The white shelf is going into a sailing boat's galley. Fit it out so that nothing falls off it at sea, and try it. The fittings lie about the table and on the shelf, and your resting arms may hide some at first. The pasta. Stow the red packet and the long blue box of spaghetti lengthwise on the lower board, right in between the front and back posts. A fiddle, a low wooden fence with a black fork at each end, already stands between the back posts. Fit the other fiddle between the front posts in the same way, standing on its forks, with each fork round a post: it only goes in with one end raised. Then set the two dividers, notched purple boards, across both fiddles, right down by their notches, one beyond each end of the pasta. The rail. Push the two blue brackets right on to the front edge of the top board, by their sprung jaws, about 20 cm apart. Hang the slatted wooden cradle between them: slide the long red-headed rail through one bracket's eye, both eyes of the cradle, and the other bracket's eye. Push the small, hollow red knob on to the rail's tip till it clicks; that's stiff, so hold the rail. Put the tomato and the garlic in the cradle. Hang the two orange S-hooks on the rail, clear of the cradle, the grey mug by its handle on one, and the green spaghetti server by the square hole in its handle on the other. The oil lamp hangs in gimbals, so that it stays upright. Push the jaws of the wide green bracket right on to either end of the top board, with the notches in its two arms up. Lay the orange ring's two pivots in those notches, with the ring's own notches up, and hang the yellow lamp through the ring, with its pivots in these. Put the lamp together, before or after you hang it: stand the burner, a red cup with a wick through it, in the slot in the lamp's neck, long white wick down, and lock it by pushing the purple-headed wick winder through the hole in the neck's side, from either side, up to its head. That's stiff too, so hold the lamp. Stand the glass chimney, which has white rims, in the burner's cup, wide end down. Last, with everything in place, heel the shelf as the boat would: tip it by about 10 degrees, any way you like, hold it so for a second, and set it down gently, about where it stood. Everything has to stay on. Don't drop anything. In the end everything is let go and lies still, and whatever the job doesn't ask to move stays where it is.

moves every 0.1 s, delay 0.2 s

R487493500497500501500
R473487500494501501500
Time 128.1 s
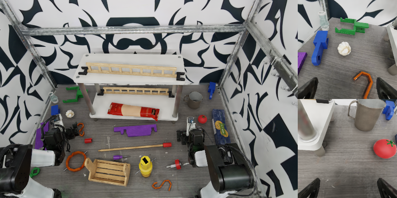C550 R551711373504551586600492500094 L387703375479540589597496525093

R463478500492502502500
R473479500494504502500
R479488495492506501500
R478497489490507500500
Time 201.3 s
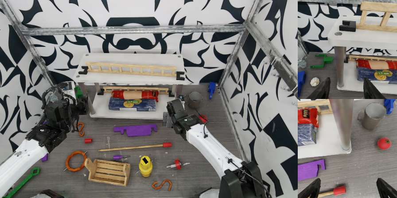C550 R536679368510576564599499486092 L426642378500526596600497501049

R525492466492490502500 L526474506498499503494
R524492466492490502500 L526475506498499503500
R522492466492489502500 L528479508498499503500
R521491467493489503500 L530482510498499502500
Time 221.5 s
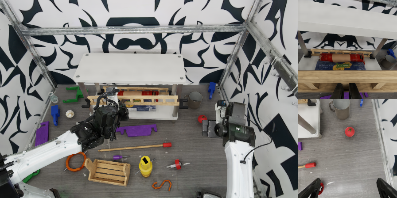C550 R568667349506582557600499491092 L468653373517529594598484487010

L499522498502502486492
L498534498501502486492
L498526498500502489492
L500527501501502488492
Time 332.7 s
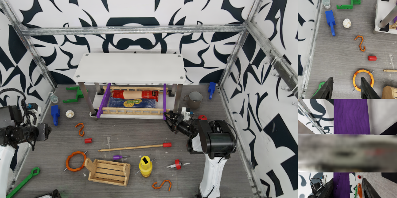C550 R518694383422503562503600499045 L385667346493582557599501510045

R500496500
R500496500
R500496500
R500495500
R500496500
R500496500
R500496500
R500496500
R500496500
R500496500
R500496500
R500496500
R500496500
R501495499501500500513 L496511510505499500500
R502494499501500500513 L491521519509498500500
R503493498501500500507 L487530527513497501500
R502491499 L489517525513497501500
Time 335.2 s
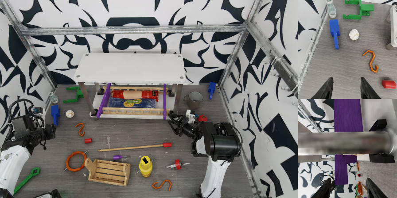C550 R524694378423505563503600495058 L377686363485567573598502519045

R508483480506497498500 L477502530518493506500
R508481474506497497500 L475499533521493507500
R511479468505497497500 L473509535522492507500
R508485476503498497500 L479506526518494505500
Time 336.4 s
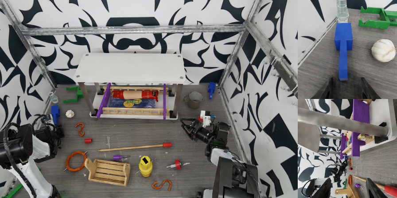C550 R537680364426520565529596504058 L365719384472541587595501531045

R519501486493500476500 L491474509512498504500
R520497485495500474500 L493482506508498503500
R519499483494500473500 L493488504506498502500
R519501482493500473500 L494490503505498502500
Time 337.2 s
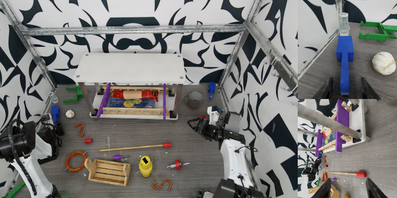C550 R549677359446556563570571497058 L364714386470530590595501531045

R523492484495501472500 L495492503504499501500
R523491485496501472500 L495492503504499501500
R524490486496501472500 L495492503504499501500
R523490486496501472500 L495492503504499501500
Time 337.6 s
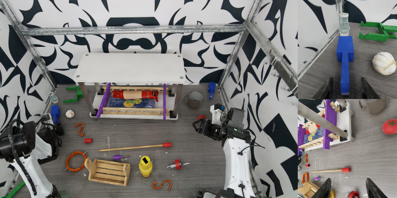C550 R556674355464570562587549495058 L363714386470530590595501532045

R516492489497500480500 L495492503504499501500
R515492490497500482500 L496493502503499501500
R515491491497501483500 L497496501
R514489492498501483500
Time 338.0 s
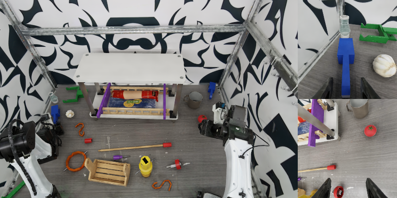C550 R561673352481578559596528493058 L363712387469528591595501532045

R510489494500500487500
R509490495500501489500
R508490496500501490500
R508489496500500489500
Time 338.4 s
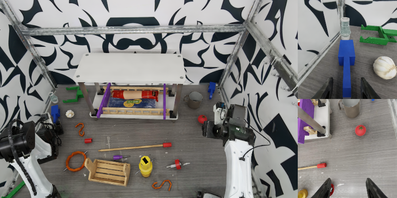C550 R565671350492581558599514493058 L363712387469527591595501532045

R509487496501500489500
R509486496501501489500
R507488498501501491500
R504489499501501494500
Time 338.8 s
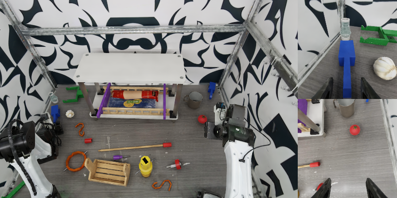C550 R567670349500582557600505493058 L362711387469527591595501532045

R502491500501500496500
R501491500
R500491500
R500491501
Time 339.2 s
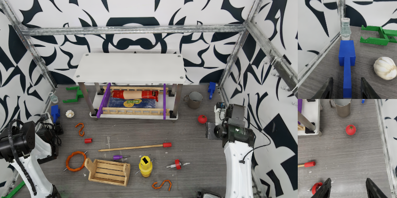C550 R568670349504583556600500493058 L362711387468527591595501532045

R499491501
R499491501
R499491501
R499491501
R499491501
R499492501
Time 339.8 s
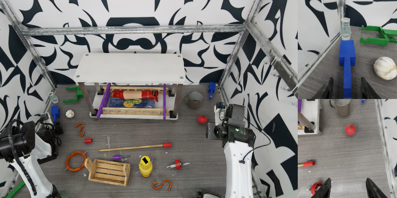C550 R568670349504583556600499493058 L362711387468527591595501532045

R500495500
R500498500
hold
hold
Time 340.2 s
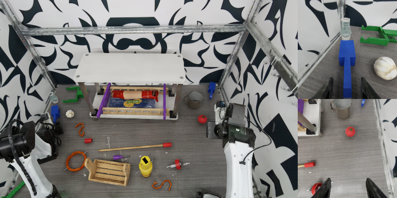C550 R568668349505582557600498494058 L362711387468527591595501532045

L501507498497500499500
L503513497495500498500
L501516503494500498500
L499519509494500498500
L498517516495500498500
L498515517496500498500
L498514516496500498500
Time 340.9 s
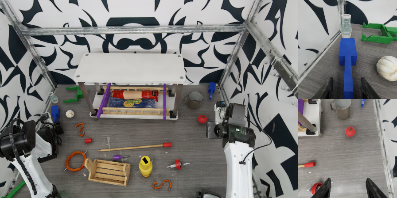C550 R568668349505582558600499494058 L361714390468529590594501533045

L498514513496500498500
L500513510496500498500
L500504507499500500500
L500494505503500501500
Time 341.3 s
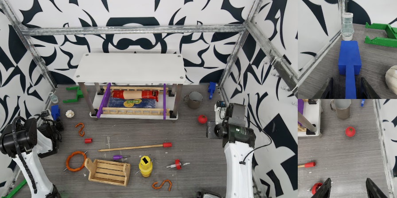C550 R568668349505582557600499493058 L358716395467530590594501534045

L502493503503500501500
L503495502
L503497502
L503499501
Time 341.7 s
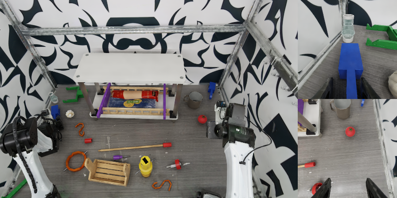C550 R568668349505582557600499493058 L358715396466528590594501535045

L503500501
L503500501
L504500501
L504500501
L504500501
L503500501
L503500501
L503500501
L503500501
L503500501
L503500501
L503500501
L503500501
hold
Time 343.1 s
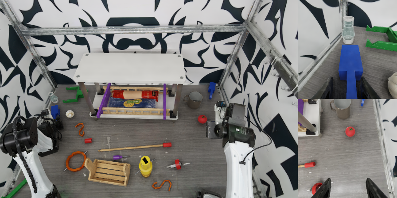C550 R568668349505582557600499493058 L358715396466527590594501535045

hold
hold
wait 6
L500500500500500500460
L500500500500500500460
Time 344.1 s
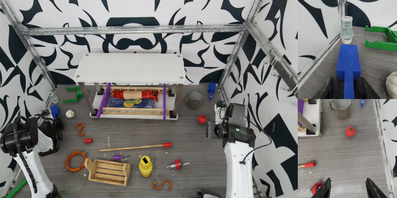C550 R568668349505582557600499493058 L358715397467527590594501534045

L500500500500500500478
L500500500500500500490
L500501499500500500490
L500500500500500500490
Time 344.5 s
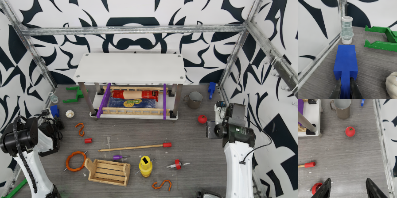C550 R568668349505582557600499493058 L359715397467527590594501534012

L500500500
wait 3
L500485499
L500469499
L502454497
L505441496
L520443484502502501490
L535455473500503500490
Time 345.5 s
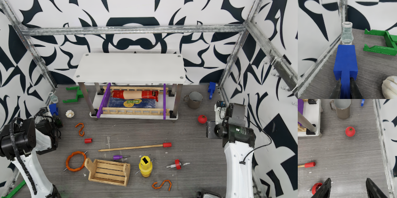C550 R568668349505582557600499493058 L358705397466526590594501535012

L545465464498504499490
L546464464499504499490
L543459465500503500490
L541458466500502500490
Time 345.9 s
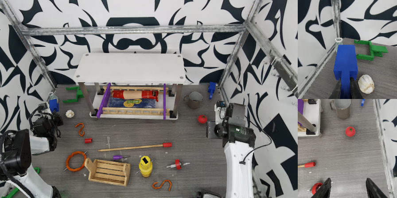C550 R568668349505582557600499493058 L372690388472525592596501529012

L541461466499502500490
L540466465497502499490
L539471465495501499490
L539474466494501499490
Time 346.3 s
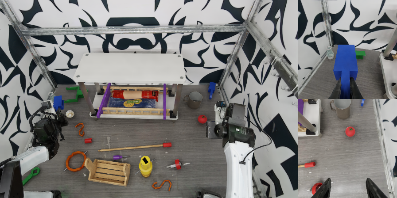C550 R568668349505582557600499493058 L388672380478519596597500523012

L538473469494501500490
L537466472495501500490
L536460473496500500490
L536459474496500501490
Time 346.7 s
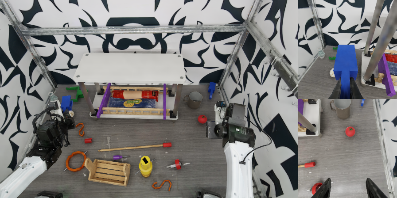C550 R568668349505582557600499493058 L405662370485522596599499515012

L536461475496500501490
L534463476496500501490
L534464478496500502490
L535465481495500502490
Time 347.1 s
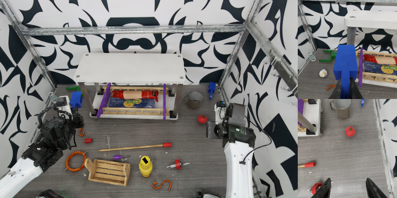C550 R568668349505582557600499493058 L423647364493522597600499507012

L538467483495501503490
L539469484495501503490
L533474488495501503490
L526479493496500503490
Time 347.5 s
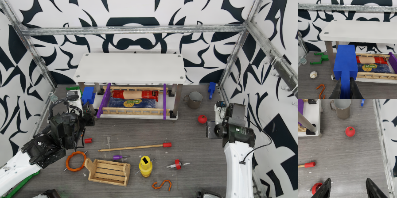C550 R568668349505582557600499493058 L441634359501525597600498499012

L517486496496499503490
L506494505497498503490
L497499512498498503490
L492501516499498502490
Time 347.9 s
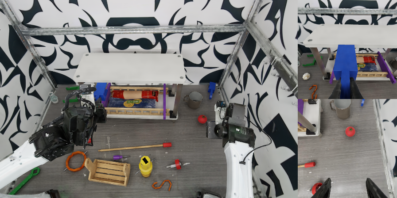C550 R568668349505582557600499493058 L452628359505527596600499495012

L492499512
L496495510
L499493509
L498492510
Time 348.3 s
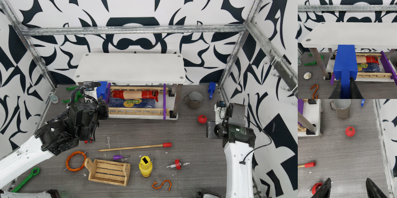C550 R568668349505582557600499493058 L450631363502530595600501498012

L498492510
L498491509
L498490509
L498490509
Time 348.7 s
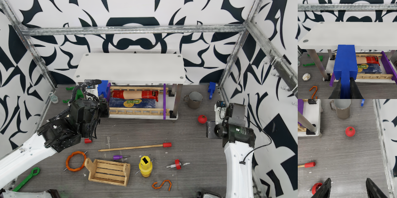C550 R568668349505582557600499493058 L450631366502530595600501498012

L498490506
L498490503
L498489501
L497489501
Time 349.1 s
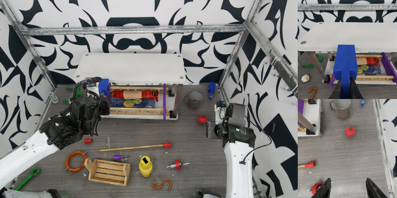C550 R568668349505582557600499493058 L451632368502530595600501498012

L497490501
L497490501
L497490501
L496490501
L496490501
L496490501
L496490500
L497490500
L497491500
L497492500
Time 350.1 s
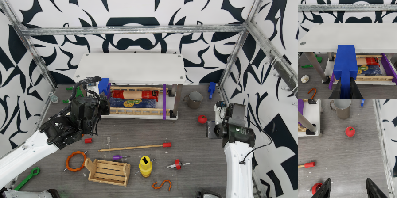C550 R568668349505582557600499493058 L451631368502530595600501497012

L497493500
L497493500
L497493500
L497493500
L497493500
L498493499
L498493499
L499495499
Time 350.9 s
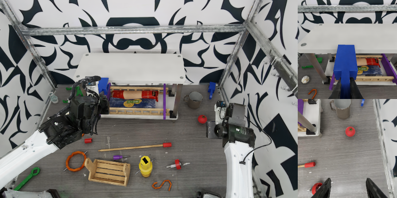C550 R568668349505582557600499493058 L450630368502529596600501497012

L499496499
L498497499
L499497499
L499497499
L499497499
L499497498
L499497498
L499498499
L499498499
L499498499
L499498499
L499500502
L499502505
L499504508501500500490
L500505506
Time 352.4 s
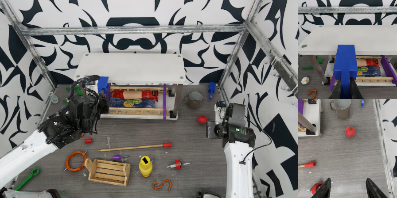C550 R568668349505582557600499493058 L450629369503528596600500497012

L502508506
L503512507
L502515509499500502490
L503517509
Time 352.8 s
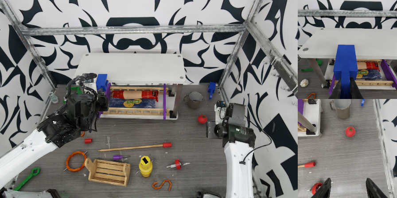C550 R568668349505582557600499493058 L449627371503526597600499497012

L504518507498501502490
L504517504498501503490
L503516503498501503490
L503515502498501503490
